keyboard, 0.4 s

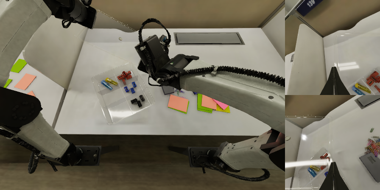R 24 385 338, -14 64 76, 90 40 -17, 1. L -234 268 473, -16 65 74, 90 41 -17, 1. Camera 554, -1 91 41, 100 1 0

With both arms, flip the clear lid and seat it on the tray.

R> s1 x1 L> x1
